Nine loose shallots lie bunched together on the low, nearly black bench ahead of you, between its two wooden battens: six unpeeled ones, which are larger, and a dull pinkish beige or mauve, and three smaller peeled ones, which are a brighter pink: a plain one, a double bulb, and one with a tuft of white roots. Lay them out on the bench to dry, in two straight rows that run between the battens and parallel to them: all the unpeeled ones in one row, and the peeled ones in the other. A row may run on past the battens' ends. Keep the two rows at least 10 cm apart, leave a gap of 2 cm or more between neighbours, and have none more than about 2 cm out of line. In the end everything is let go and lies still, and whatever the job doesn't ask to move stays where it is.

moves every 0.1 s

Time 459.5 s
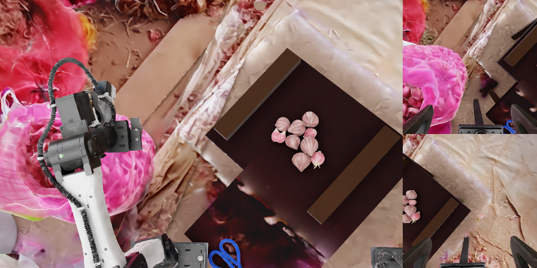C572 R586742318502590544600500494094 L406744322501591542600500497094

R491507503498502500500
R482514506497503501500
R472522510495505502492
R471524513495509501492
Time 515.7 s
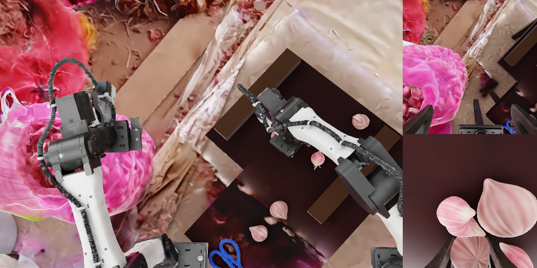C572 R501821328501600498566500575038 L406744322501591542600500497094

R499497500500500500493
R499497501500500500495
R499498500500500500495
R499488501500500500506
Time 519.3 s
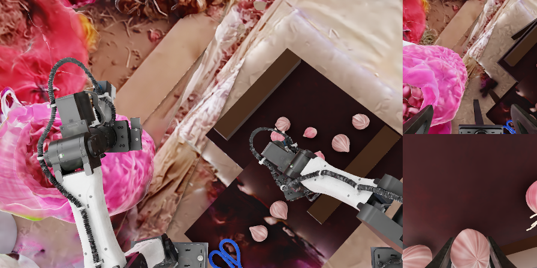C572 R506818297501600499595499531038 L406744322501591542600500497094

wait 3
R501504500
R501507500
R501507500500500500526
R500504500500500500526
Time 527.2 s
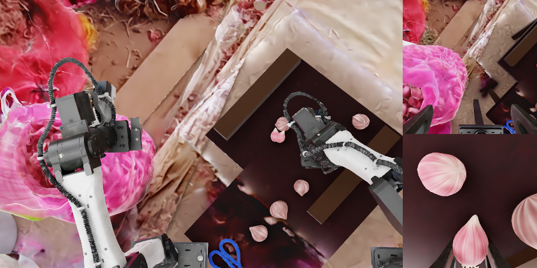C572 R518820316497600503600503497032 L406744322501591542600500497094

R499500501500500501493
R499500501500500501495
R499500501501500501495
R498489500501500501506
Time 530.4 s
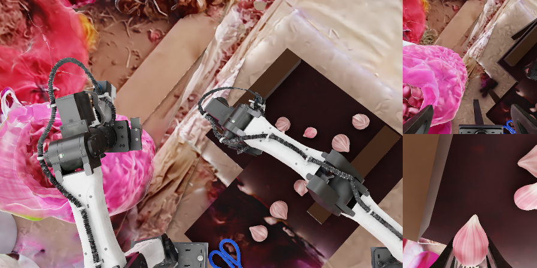C572 R472816327499600504593503465032 L406744322501591542600500497094

R497516500
R498515500
R498512500
R498510499
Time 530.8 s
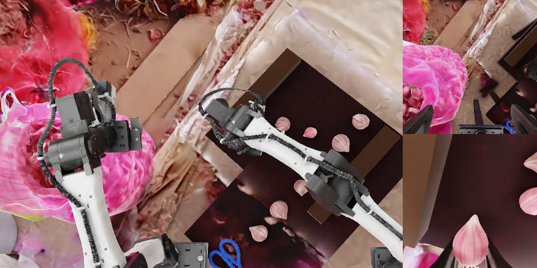C572 R471817328498600504593503464032 L406744322501591542600500497094

R499510499
R499509499
R499509499
R500508498
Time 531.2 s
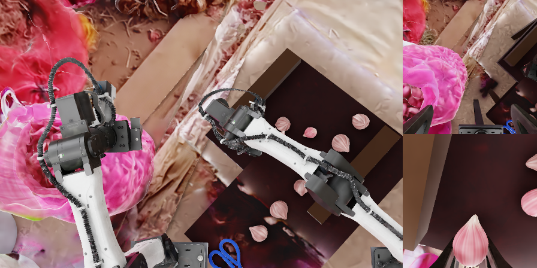C572 R471818328498600505593504464032 L406744322501591542600500497094

R499506498
R500505499
hold
hold
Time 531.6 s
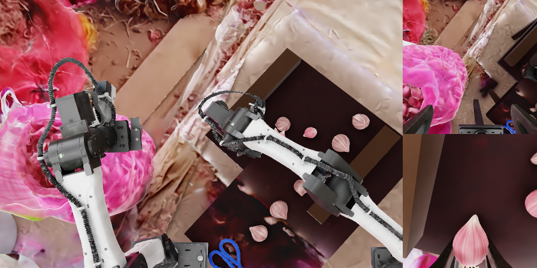C572 R471820327499600504593503463032 L406744322501591542600500497094

hold
hold
hold
R500498501
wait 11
R500501500
R500504500
R500504500500500500526
R500504500500500500526
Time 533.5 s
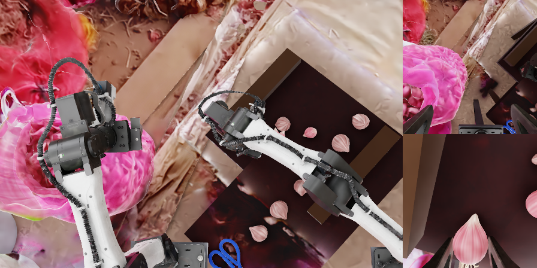C572 R471820327499600505593503463049 L406744322501591542600500497094

R500504500500500500515
R500504500
R500504500
R500504499
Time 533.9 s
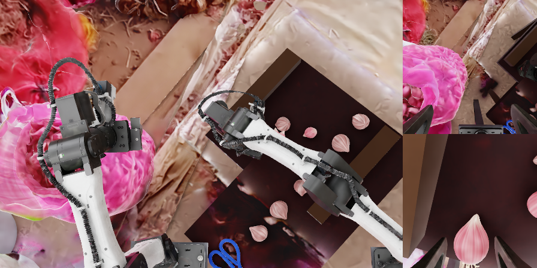C572 R471820327498600505593503463057 L406744322501591542600500497094

R501493498
R502482497
R505460497
R508439496500500501500
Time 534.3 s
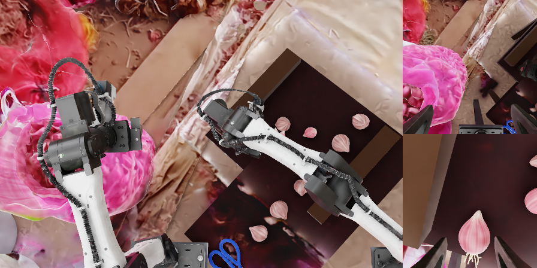C572 R470816328497600506593505463057 L406744322501591542600500497094

R524447499
R540463499497500498500
R547471503497500498500
R535475507
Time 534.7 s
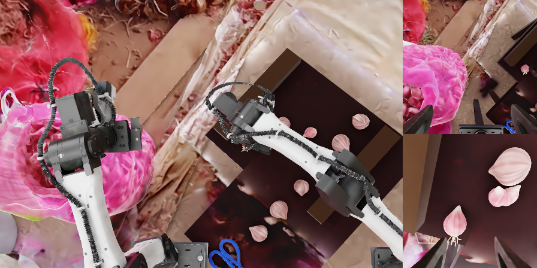C572 R480809328501600503592501462057 L406744322501591542600500497094

R526482508500498503500
R517485506501497505500
R514486505501497505500
R511484508502498506500
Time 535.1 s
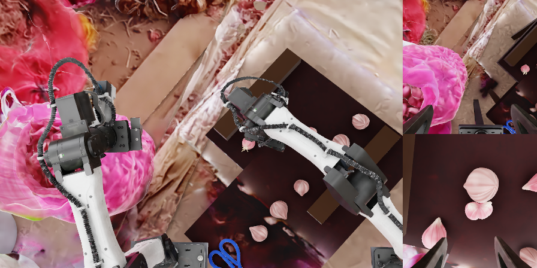C572 R488811329503600501593498462057 L406744322501591542600500497094

R508482508502498507500
R507482506502498507500
R504481505502498507500
R503482504502498507500
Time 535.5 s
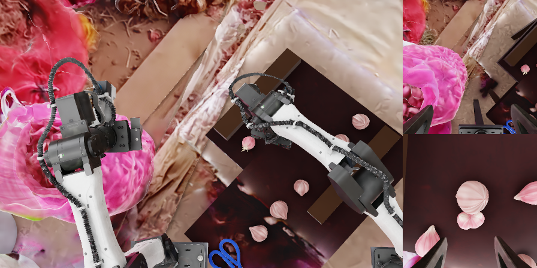C572 R491812331502600502593499463057 L406744322501591542600500497094

R504482504502498507500
R504482503501499506500
R501481503501499506500
R498480503501499506500
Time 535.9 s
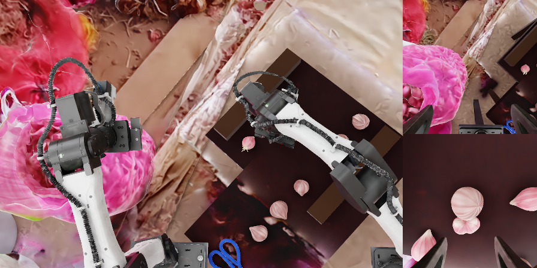C572 R493812332502600502593499463057 L406744322501591542600500497094

R497480501501499506500
R497480501501499506500
R497480501501499506500
R497480501501499506500
R498482500501499505500
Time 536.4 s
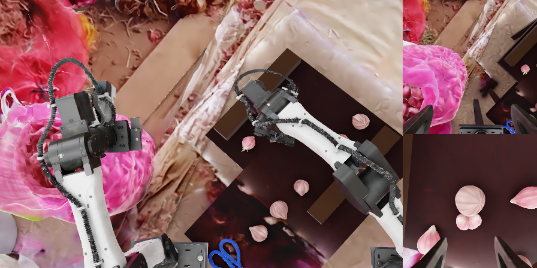C572 R492809332498600503593502463057 L406744322501591542600500497094

R499488500501499503500
R500497499
R501503498
R501504498
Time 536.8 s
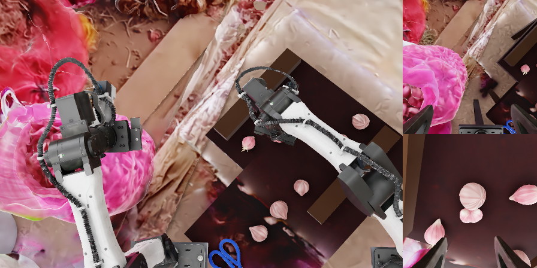C572 R492807332496600503593505464057 L406744322501591542600500497094

R500503499
R500502500
R500502500
R500502500
R500502500
R500502500
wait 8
R500511501500501500505
R501521502500501500505
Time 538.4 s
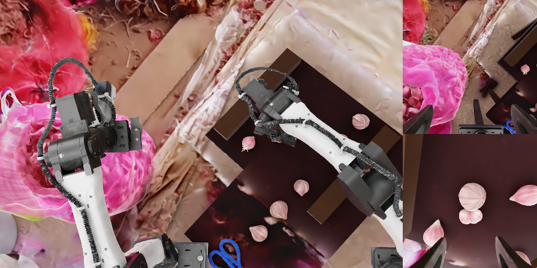C572 R492808332496600503593505464060 L406744322501591542600500497094

R500531502
R498535504
R497533506
R497531506
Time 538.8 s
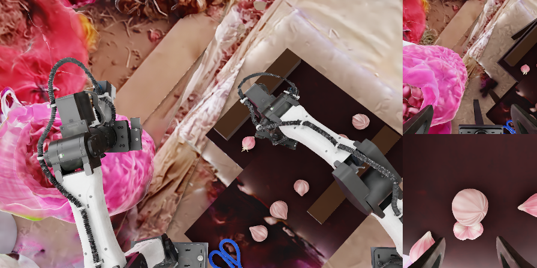C572 R492816332496600503593505464061 L406744322501591542600500497094

R498521504
R499514504
R500509502
R501509501
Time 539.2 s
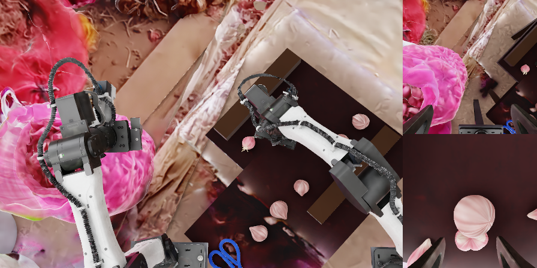C572 R492818333495600505593506464061 L406744322501591542600500497094

R502509500
R502509500
R502508500
R502506500
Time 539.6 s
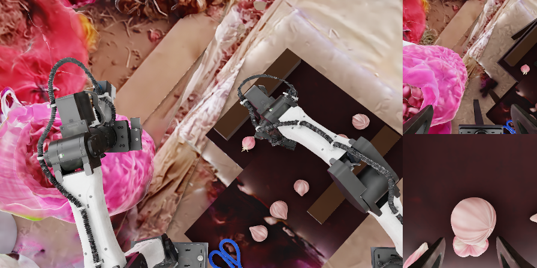C572 R492820332496600504593505464061 L406744322501591542600500497094

R501502501499500499495
R501499502500500500495
R500498502500500500493
R500497501500500500493
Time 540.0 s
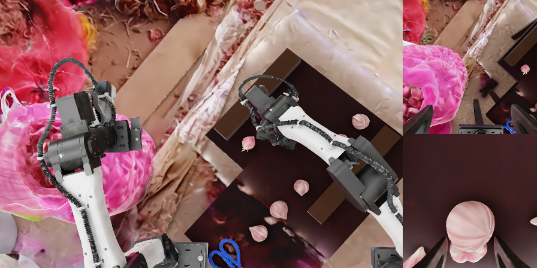C572 R492821332497600503593504464054 L406744322501591542600500497094

R499497501500500500493
R499498501500500500493
R499497501500500500493
R500498500500500500493
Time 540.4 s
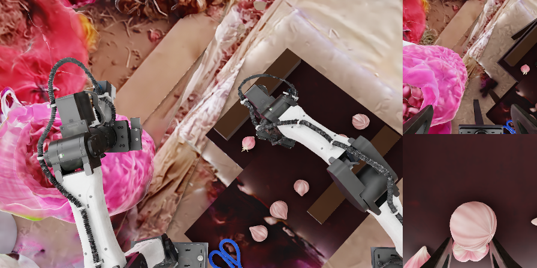C572 R492821333496600504593505464043 L406744322501591542600500497094

R500499499500500500493
R501500498499500499493
R501500498499500499493
R501500498499500499493
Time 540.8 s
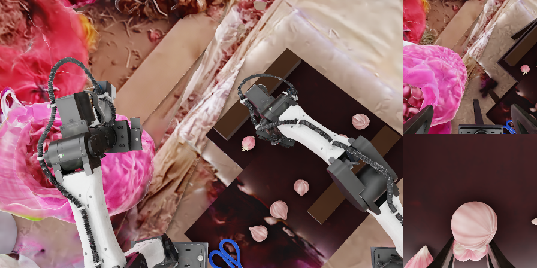C572 R492820333496600503593505464036 L406744322501591542600500497094

R501500498500500500493
R501500498500500500495
R501500499500500500495
R501490499500500500506
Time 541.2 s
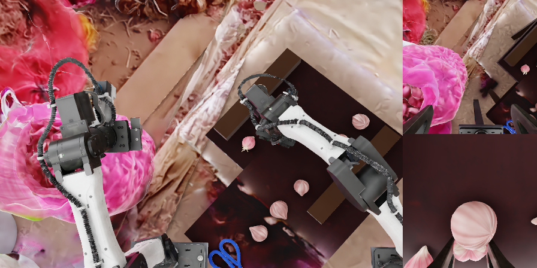C572 R492820333496600503593505464035 L406744322501591542600500497094

R501480498
R501463499500496500500
R499448502501493501500
R501442511501487502500
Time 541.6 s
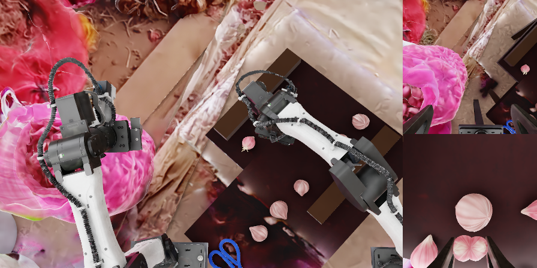C572 R492814334497600502594503466035 L406744322501591542600500497094

R506444517501482501500
R513461526500478501500
R518482530498476499500
R520507530497474497500
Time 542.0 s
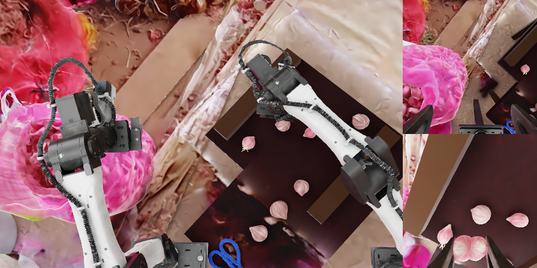C572 R494800346493599507598508483035 L406744322501591542600500497094

R518517529498473498500
R514522525499472500500
R507521524501472502500
R501515517502478502500
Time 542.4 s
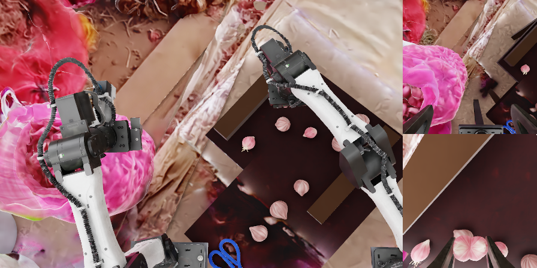C572 R500807354495600504600505506035 L406744322501591542600500497094

R497517511501482502500
R494517507501486503500
R492517508502488503500
R492517508502490504500
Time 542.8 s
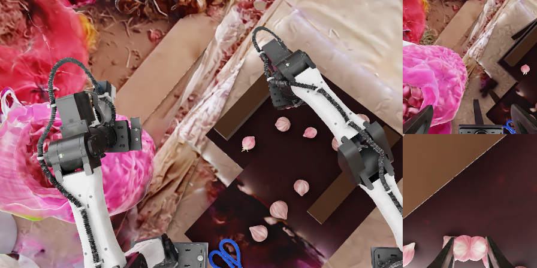C572 R501812355496600501598503518035 L406744322501591542600500497094

R493516508501493503500
R494517506501495503500
R494516507501497503500
R494512507501498503500
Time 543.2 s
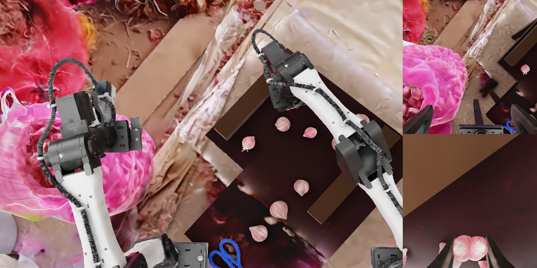C572 R501815355497600500597503522035 L406744322501591542600500497094

R494513507501498503500
R494514507501498503500
R493509508502498504500
R493504509503499504500
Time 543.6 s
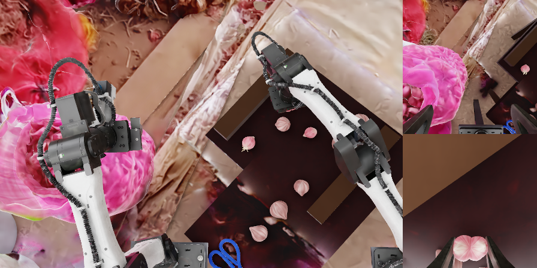C572 R501819355498600499597502523035 L406744322501591542600500497094

R493503509503499504500
R493503508502499504500
R493503508502499504500
R493502508502499504500
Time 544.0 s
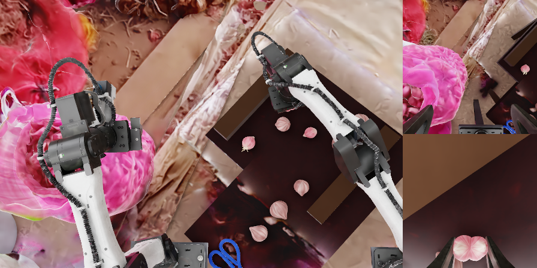C572 R500820355497600499597503523035 L406744322501591542600500497094

R494500507503499504500
R495499506502499503500
R497498503
hold
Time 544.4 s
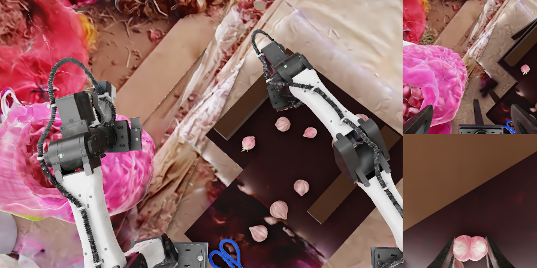C572 R499820357494600501597505524035 L406744322501591542600500497094

hold
hold
R500502500
R500505500
R500505500500500500526
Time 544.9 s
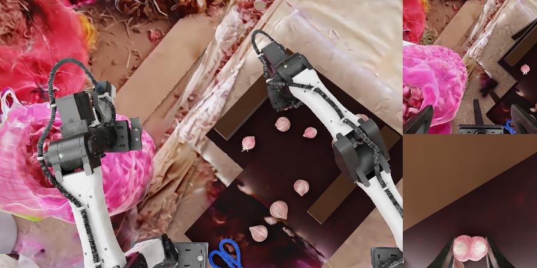C572 R499820357494600501597506524040 L406744322501591542600500497094

R501505499500500500526
R502505497499500499515
R503505496
R503503497
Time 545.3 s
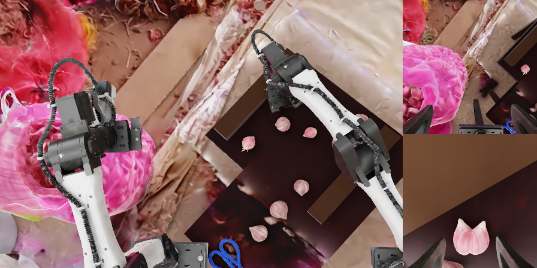C572 R499820357494600502597506524060 L406744322501591542600500497094

R503502497
R503492496
R504481497
R504468495501496500500
R504457493503492501500
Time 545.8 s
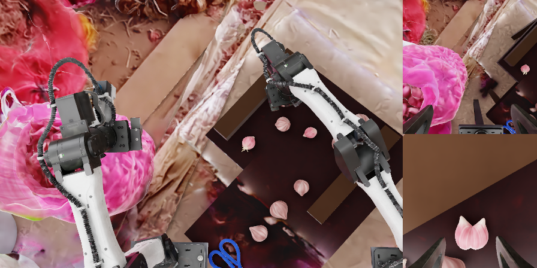C572 R499818357493600502596506526060 L406744322501591542600500497094

R503458485502486499500
R501455481502480498500
R498462477500476496500
R497473471497474493500
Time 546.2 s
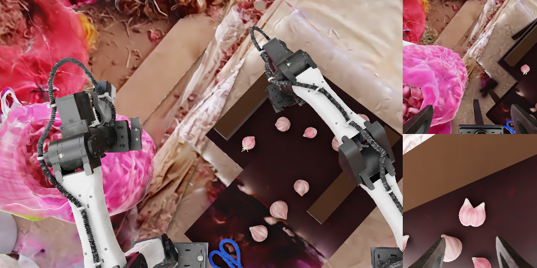C572 R500811355494600502591505541060 L406744322501591542600500497094

R494480468497473493500
R493483470499475494500
R496486474500479495500
R501484482501485496500
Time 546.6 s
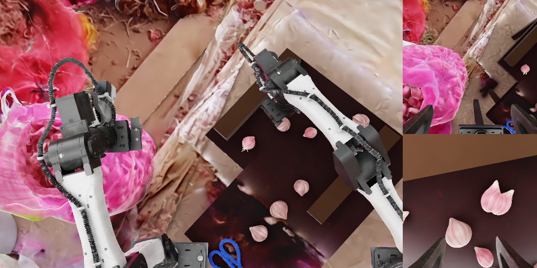C572 R497812346498600495580504560060 L406744322501591542600500497094

R499480490503488498500
R498479493504489498500
R497481491504488498500
R496482488504488498500
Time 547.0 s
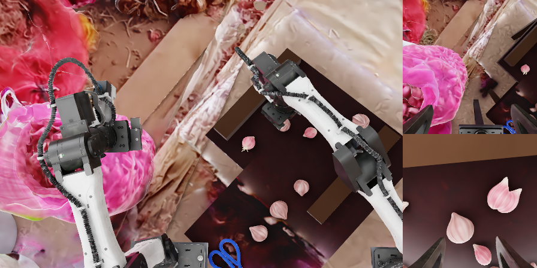C572 R497812345499600495575504566060 L406744322501591542600500497094

R496482487504488498500
R495481492505490499500
R495480497506493500500
R496480500506496500500
